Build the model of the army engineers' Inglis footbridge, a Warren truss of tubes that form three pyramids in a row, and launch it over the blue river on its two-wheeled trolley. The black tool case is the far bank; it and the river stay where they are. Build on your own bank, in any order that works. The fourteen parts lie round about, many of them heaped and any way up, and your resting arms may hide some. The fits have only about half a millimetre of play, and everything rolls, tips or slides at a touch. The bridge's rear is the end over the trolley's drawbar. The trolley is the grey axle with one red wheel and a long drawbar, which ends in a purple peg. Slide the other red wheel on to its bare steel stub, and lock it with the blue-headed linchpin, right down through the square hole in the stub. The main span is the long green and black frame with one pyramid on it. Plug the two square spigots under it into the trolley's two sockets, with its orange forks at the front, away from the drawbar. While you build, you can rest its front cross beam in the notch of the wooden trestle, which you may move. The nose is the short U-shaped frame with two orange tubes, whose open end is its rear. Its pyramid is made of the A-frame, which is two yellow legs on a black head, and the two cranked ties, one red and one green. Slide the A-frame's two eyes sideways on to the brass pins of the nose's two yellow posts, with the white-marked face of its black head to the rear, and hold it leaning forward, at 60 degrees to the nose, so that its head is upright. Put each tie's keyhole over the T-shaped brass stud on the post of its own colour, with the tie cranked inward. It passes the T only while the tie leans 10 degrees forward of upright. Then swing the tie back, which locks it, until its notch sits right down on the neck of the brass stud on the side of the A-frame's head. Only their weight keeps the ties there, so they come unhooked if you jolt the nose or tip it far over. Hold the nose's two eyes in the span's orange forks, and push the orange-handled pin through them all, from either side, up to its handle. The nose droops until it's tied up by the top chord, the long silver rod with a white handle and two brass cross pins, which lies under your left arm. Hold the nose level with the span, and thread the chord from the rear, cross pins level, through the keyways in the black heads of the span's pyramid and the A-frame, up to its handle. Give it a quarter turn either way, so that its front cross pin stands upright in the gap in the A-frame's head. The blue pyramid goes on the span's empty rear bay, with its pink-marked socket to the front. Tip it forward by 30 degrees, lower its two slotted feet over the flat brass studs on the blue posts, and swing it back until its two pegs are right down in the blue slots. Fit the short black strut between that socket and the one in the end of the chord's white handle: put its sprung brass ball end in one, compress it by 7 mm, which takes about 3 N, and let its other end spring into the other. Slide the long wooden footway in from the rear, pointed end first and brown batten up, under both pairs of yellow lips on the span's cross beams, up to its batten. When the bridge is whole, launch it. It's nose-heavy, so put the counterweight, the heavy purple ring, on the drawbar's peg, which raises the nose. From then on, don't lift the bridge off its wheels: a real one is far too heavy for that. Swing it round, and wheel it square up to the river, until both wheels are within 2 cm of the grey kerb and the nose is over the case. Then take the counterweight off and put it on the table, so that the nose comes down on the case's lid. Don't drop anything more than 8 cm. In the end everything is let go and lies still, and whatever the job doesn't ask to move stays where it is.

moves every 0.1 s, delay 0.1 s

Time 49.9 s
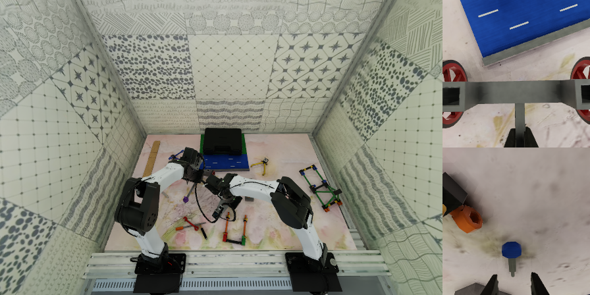C550 R509715341515596522424497564029 L466706369521592534594490469008

R505514503
R505512503
R505510502
R505508502
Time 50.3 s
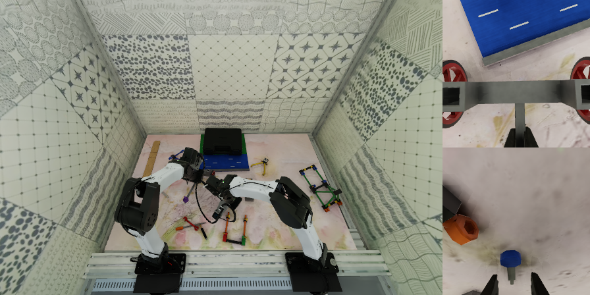C550 R509717341514596522423497564029 L466706369521592534594490469008

R505507502
R506507501
R506507501
R505506501
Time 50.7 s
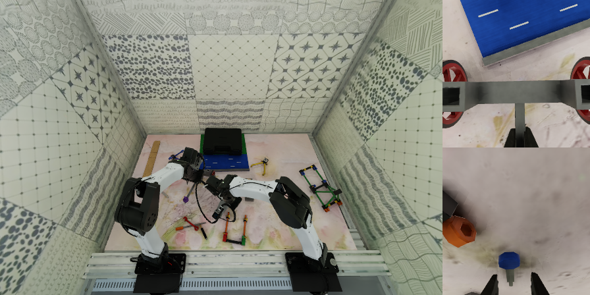C550 R509718341515596522423497564029 L466706369521592534594490469008

R503504501
hold
hold
hold
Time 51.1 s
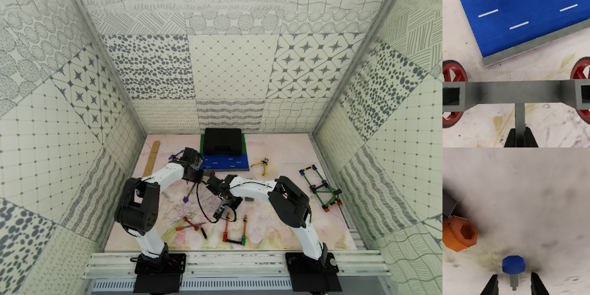C550 R510719342515596521423498564029 L466706369521592534594490469008

R500500500500500500472
R500500500500500500472
R500500500500500500489
R500500500500500500495
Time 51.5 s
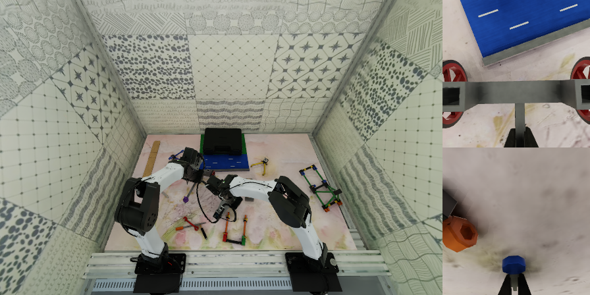C550 R510719342515596521423498564006 L466706369521592534594490469008

R500500500500500500495
R500500500500500500495
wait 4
R499489501
R498478502501501502495
R494468507498506509495
R489460512495511516495
R484459519493517525495
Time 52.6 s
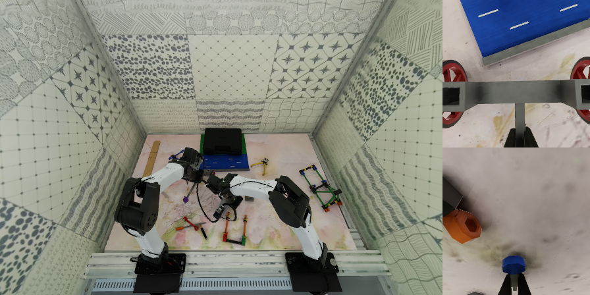C550 R510717343513598517426498567006 L466706369521592534594490469008

R481460521492521531495
R477460520490523536495
R471460520490524539495
R467459520490524542495
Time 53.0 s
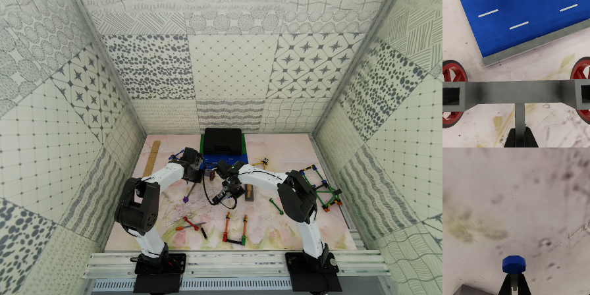C550 R509711350491599506445490583006 L466706369521592534594490469008

R466459519490525543495
R466459519490525543495
R465457520490525544495
R464454523490525545495
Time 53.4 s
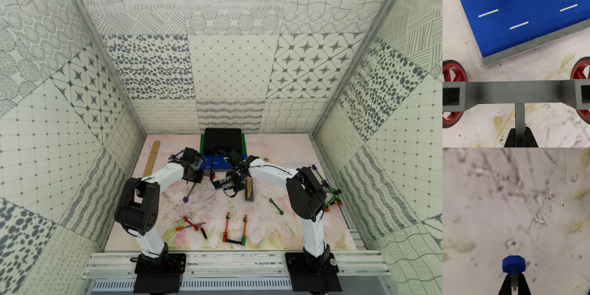C550 R504708356459591502475487596006 L466706369521592534594490469008

R463450525491526546495
R462446528492526547495
R462442530493526547495
R461438534494525547495
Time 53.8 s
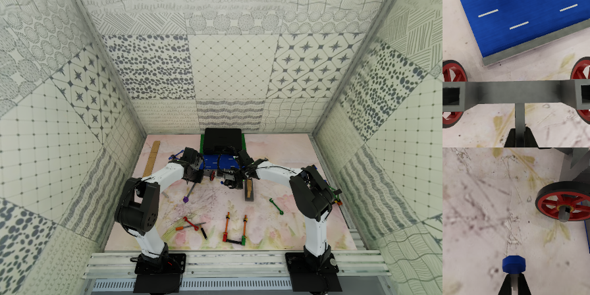C550 R499706361432573507508497600006 L466706369521592534594490469008

R462433538496525547495
R463436536498520541495
R466444532499515535495
R474461523501509525495
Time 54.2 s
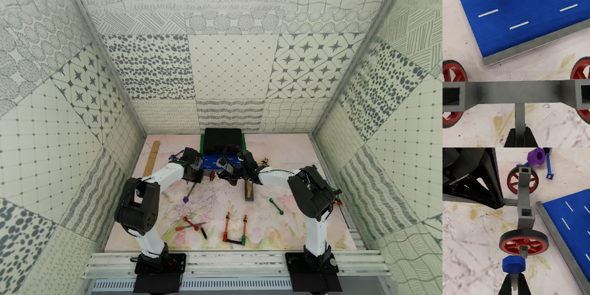C550 R491696370416549522531510595006 L466706369521592534594490469008

R482477514502505517495
R488480508503502512495
R491479505504500509495
R492479504504500507495
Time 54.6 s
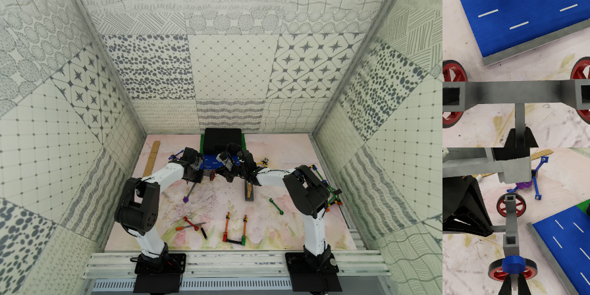C550 R488695373413542526535515593006 L466706369521592534594490469008

R493481503504499506495
R493481503504499506495
R493481503505499506495
R493483503504499505495
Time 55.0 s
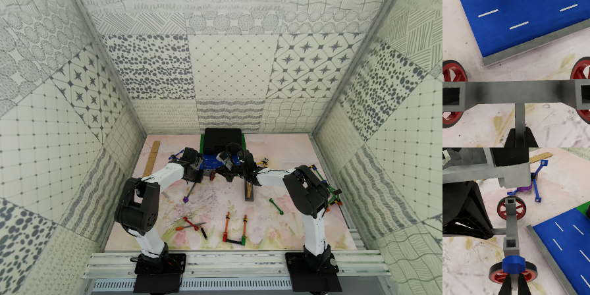C550 R488694373412540526534515593006 L466706369521592534594490469008

R495486502504499504495
R496489501503500503495
R497491501
R497494500
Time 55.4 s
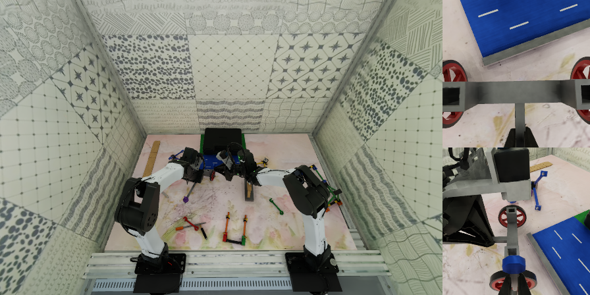C550 R487692374411536527534514593006 L466706369521592534594490469008

R498496500
R499497500
R499497500
R500497501
